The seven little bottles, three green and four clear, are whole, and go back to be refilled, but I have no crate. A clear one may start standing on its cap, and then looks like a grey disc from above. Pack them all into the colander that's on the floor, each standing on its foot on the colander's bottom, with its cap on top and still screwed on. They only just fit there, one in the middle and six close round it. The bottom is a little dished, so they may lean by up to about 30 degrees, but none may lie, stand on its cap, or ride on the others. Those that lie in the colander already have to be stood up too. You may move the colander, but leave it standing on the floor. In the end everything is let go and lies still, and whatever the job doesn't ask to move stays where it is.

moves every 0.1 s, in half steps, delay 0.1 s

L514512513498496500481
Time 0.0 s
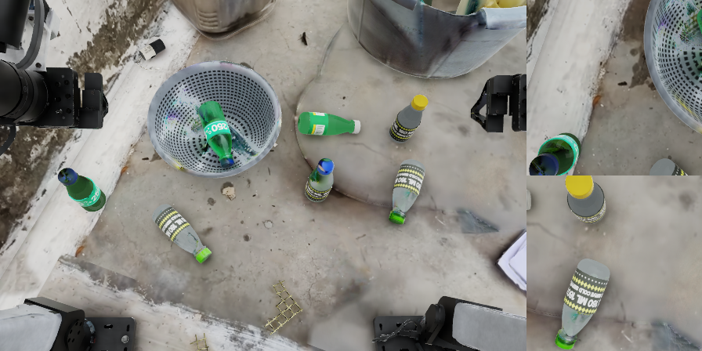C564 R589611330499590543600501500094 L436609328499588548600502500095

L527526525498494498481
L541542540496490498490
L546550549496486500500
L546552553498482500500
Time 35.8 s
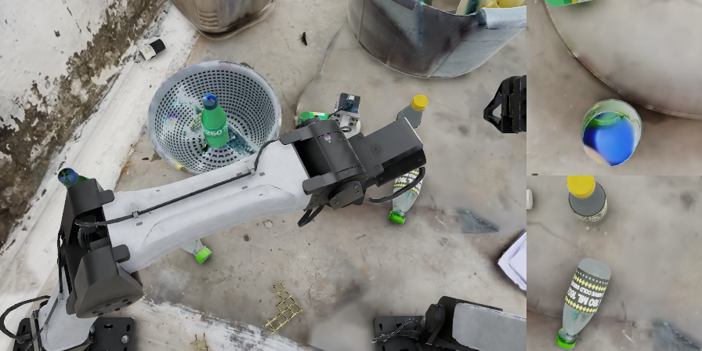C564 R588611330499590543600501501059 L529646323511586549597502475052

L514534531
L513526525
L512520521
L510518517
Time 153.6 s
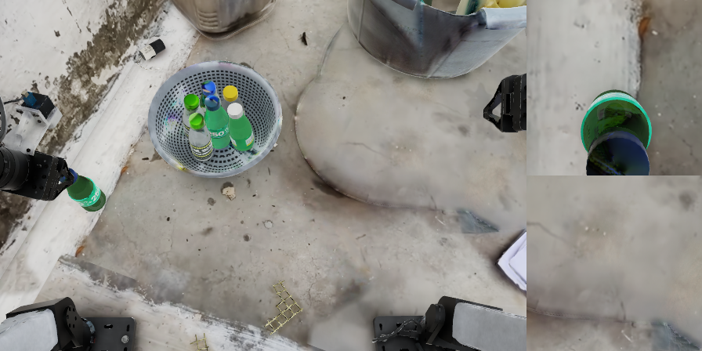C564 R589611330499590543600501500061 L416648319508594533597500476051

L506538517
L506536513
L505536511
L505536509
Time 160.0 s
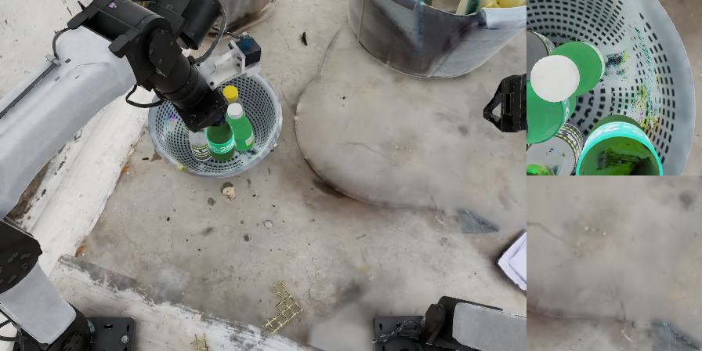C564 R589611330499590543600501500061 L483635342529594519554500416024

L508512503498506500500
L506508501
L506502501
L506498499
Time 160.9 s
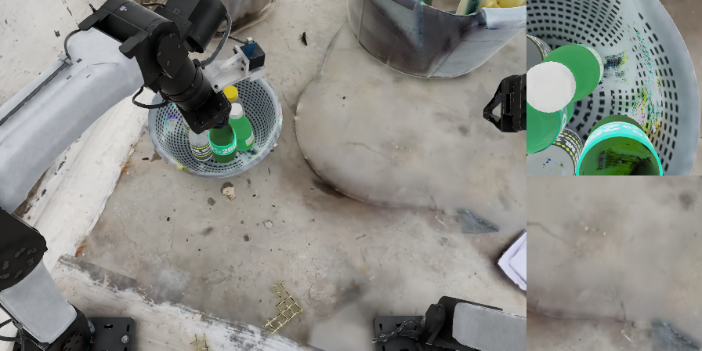C564 R589611330499590543600501500061 L484638342529594517552500414024

L504494500
L502494500
L502496500
hold
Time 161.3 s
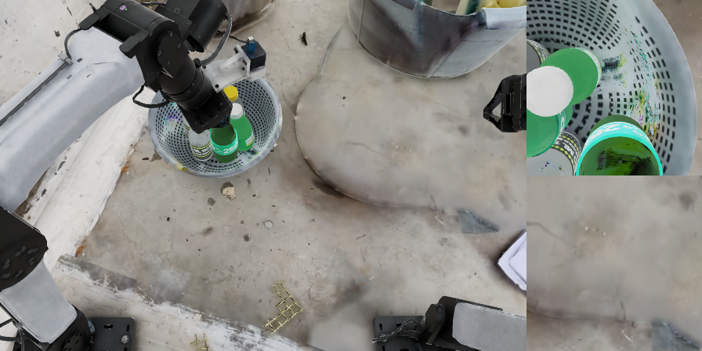C564 R589611330499590543600501500061 L485637342530594517551500414024

hold
hold
hold
hold
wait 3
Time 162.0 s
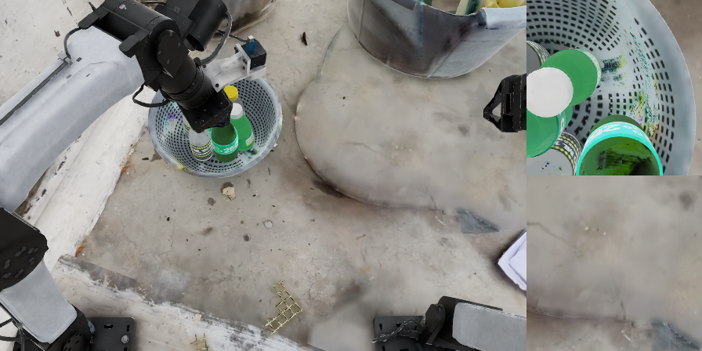C564 R589611330499590543600501500061 L485637342530594517551500414024

L498506500
L496512502502500500500
L496516502
L496520504
L497518506504500498500
L497514508506500495500
L495516507506500495500
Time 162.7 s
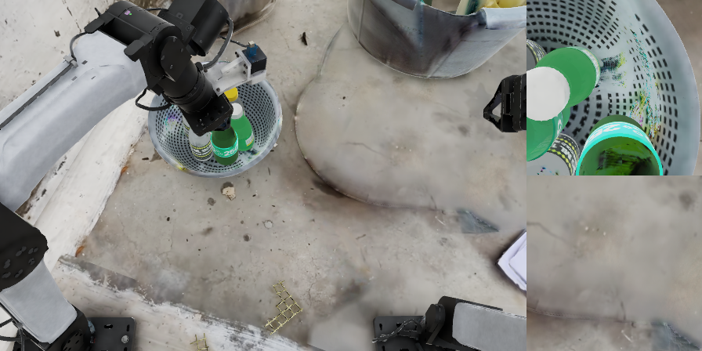C564 R589611330499590543600501500061 L485641342529594516551499414024

L497510506506500495500
L495504509507500495500
L495500509507500493500
L493504509507500493500
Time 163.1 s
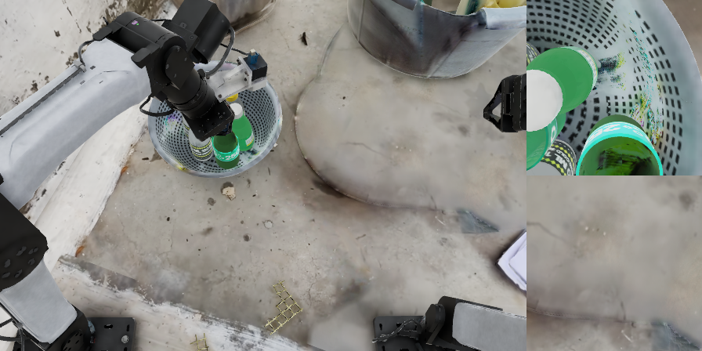C564 R589611330499590543600501500061 L485644342530594516550499414024

L491502509507498493500
L489500509509498495500
L491496509509498493500
L491494509509498493500
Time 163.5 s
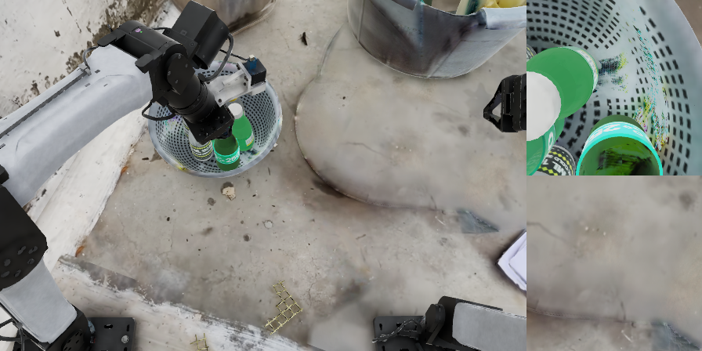C564 R589611330499590543600501500061 L485648343530594516550498414024

L491492509509498493500
L491494511509498495500
L491494509509500495500
L491496509509500495500
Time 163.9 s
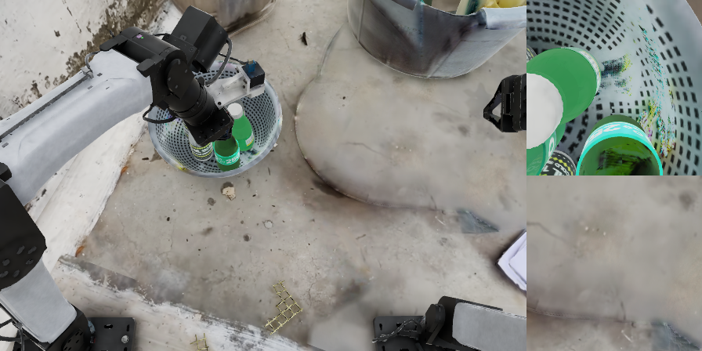C564 R589611330499590543600501500061 L485650343531594516551498414024

L491498509507500495500
L491496509507498495500
L491496509507498495500
L491502507506498495500
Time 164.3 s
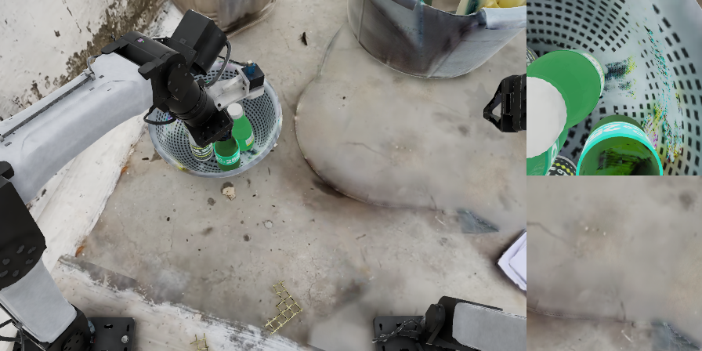C564 R589611330499590543600501500061 L484651344532593517550499414024

L491502507506498497500
L491502509506498497500
L491506509506498497500
L489508509506498497500
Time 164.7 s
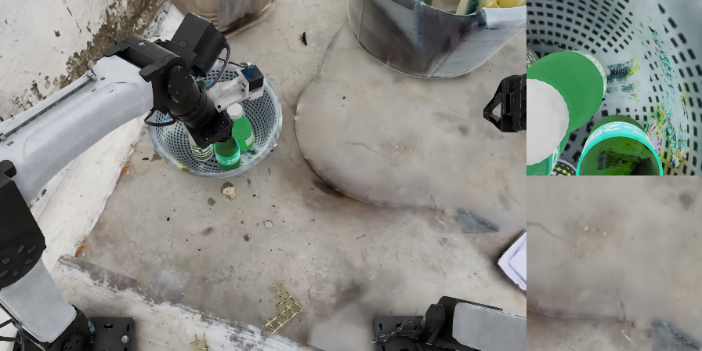C564 R589611330499590543600501500061 L484653345532593518550499414024

L489512509
L489514509
L489516507
L500500500500500500500
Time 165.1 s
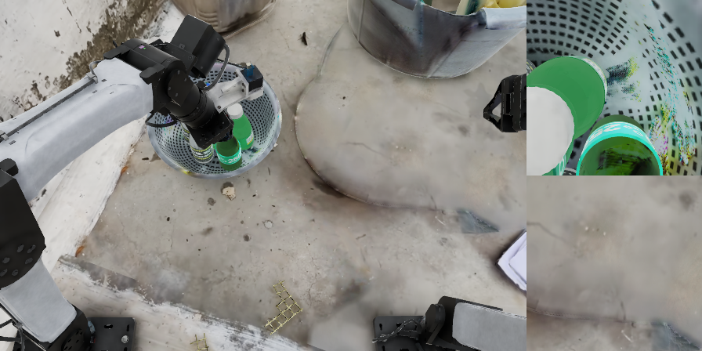C564 R589611330499590543600501500061 L485654346533592519550499414024

L500500500
hold
L496502502
L496500502
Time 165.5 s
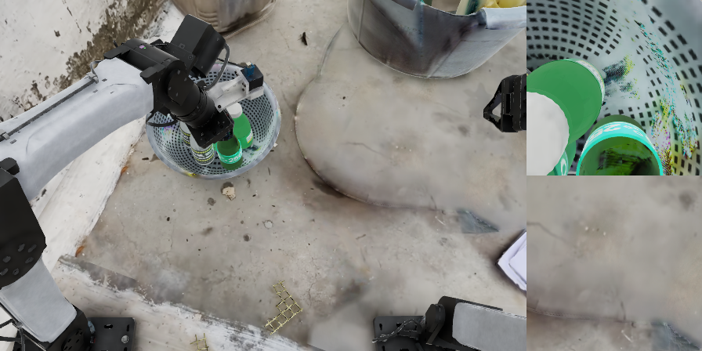C564 R589611330499590543600501500061 L485654346534592519550499414024

L496502502
L494504505
L491508509
L493508509
L495508507
L494508505
L494508505
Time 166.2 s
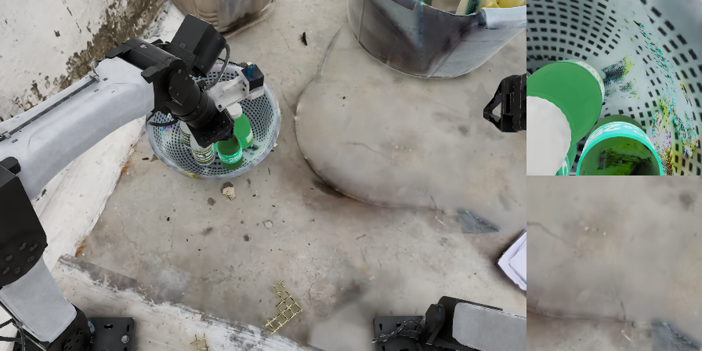C564 R589611330499590543600501500061 L485654346534592519550499414024

L494506505
L494508505
L494506505
L494506505
L496506504
L496506502
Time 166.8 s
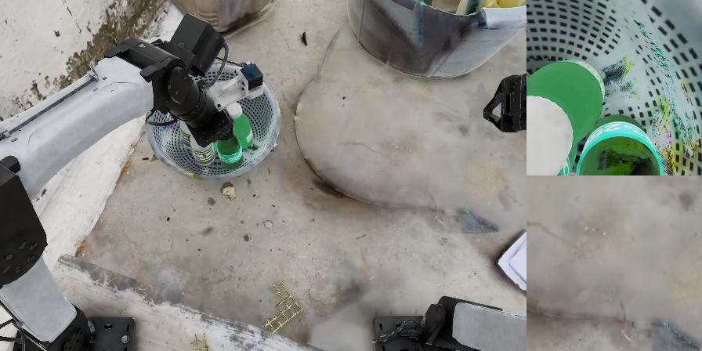C564 R589611330499590543600501500061 L485654346534592518550499413024

L496506502
L496506502
L496506500
L496506500
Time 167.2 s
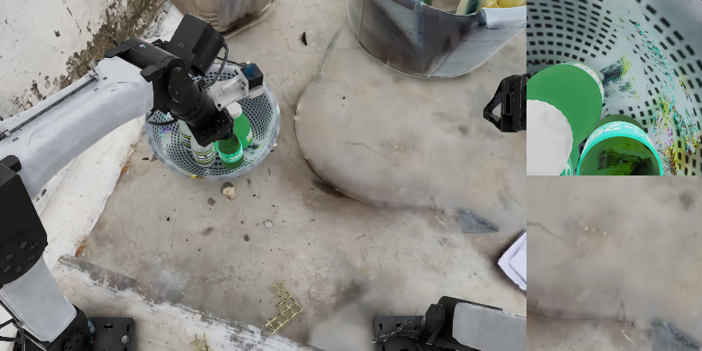C564 R589611330499590543600501500061 L485654347534592519550499413024

L496504500
L496504498
L498504498
L498504498
L498504498
L498504498
L498504498
L498504498
L498504498
L498504498
L498504498
L498504498500500500514
L498504498500500500513
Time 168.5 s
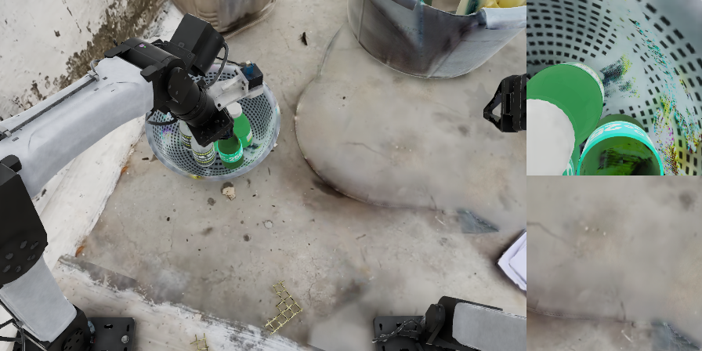C564 R589611330499590543600501500061 L485654347534592519550499414026

L500500498500500498508
L502496496
L501496494
L501496492
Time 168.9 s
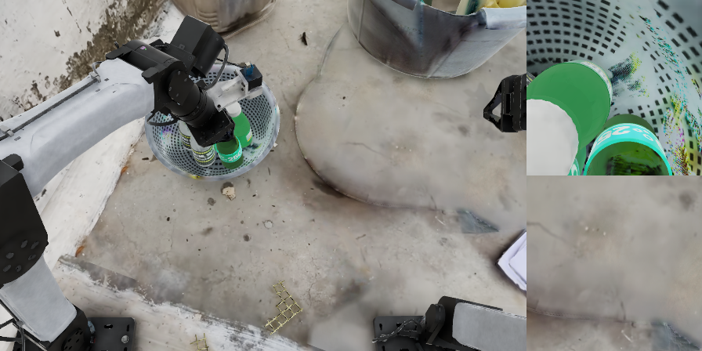C564 R589611330499590543600501500061 L484655348533592520550501414036

L501494492
L501496492
L501494492
L501496492
L501496494
L501494494
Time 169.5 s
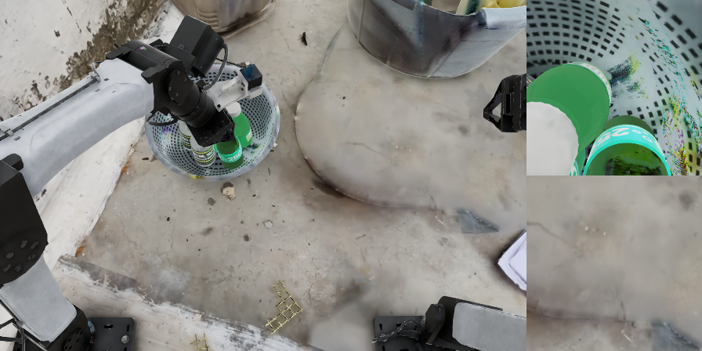C564 R589611330499590543600501500061 L484655348534592520550500414036

L502494496
L502496496
L500494496
L500494496
L500496496
L500496498
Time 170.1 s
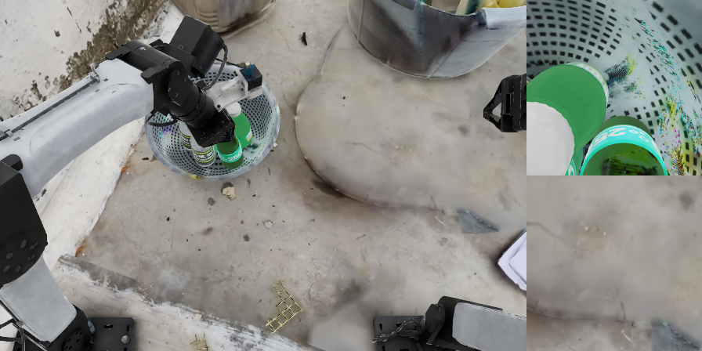C564 R589611330499590543600501500061 L485655347534592520550500414036

L500496498
L500496500
L500496502
L500496502
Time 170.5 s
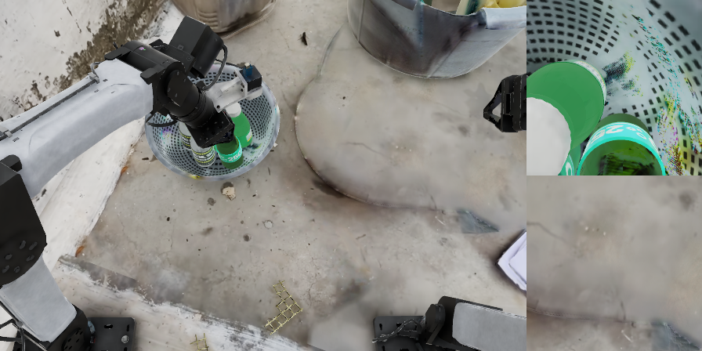C564 R589611330499590543600501500061 L484655347534592519550499413036

L502496502
L502496502
L502496504
L502496504
L502496502
L502496502
L502496504
L502496502
L500496502
L498474500
L494452497
L490430497
L490414501
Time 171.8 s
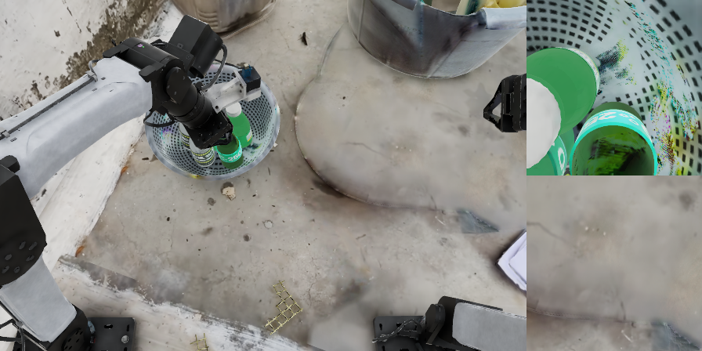C564 R589611330499590543600501500061 L483653345532593516551497414036

L484402500508498497523
L479398494508496497523
L468402488506486497512
L456406485506478499500
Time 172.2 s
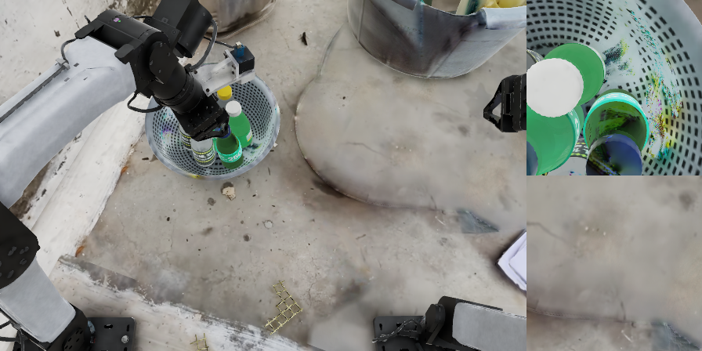C564 R589611330499590543600501500061 L480640344533593519553498415059

L448418486506472499500
L444428488506468501500
L445440490508464501500
L447446492508462501500
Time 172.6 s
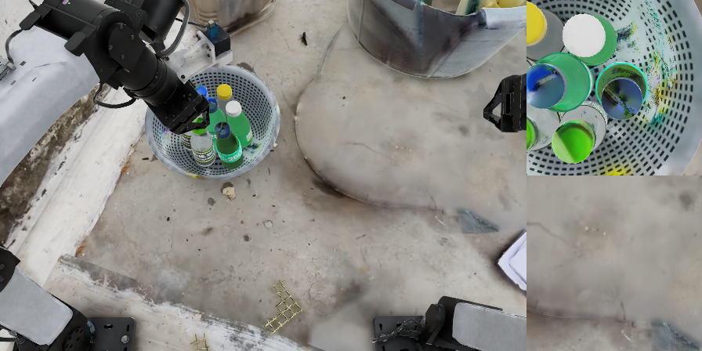C564 R589611330499590543600501500061 L473630341531593522563498422059

L447450494510462501500
L445456494508462501500
L445462496508462501500
L445468494508462501500
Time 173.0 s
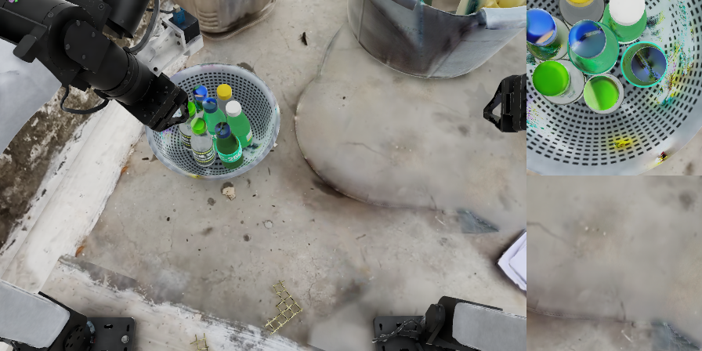C564 R589611330499590543600501500061 L466623338526592530576499435059

L445470492508460501500
L443472492508460501500
L443472492508460501500
L443474494508460503500
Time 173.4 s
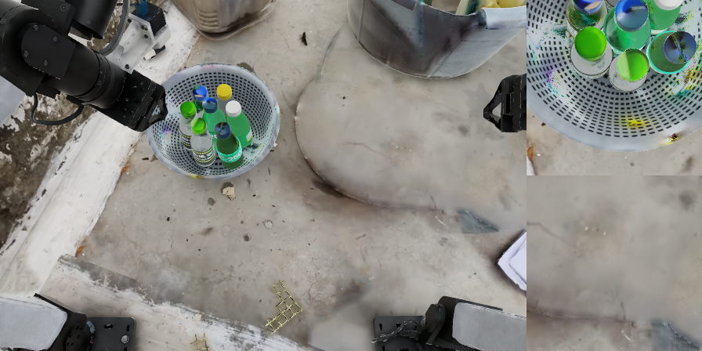C564 R589611330499590543600501500061 L457618335520591536588499452059

L445476492508462503500
L445476492508462503500
L443476490508462503500
L443476490508460503500
